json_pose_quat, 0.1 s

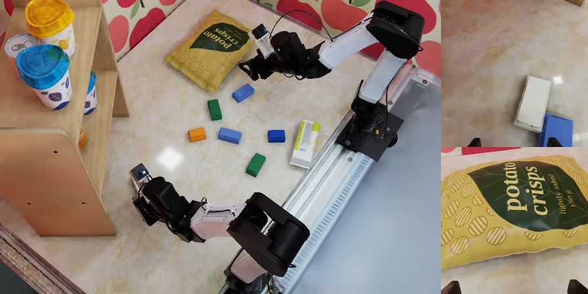R 376 -256 86, 87 -7 -49, -11 -99 -5, 83. L 341 283 69, 81 -14 -58, -19 -98 -3, 53. Camera -135 607 1170, 31 -43 -85, -80 -59 1
{"right": {"position": [0.376, -0.256, 0.086], "rotation": [0.007, 0.860, -0.062, 0.506], "gripper": 0.083}, "left": {"position": [0.341, 0.283, 0.069], "rotation": [0.032, 0.883, -0.091, 0.459], "gripper": 0.053}}

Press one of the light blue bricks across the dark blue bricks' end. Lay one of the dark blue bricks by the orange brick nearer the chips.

{"right": {"position": [0.358, -0.238, 0.075], "rotation": [0.064, 0.891, -0.166, 0.418]}, "left": {"position": [0.303, 0.256, 0.065], "rotation": [0.066, 0.905, -0.184, 0.377], "gripper": 0.051}}
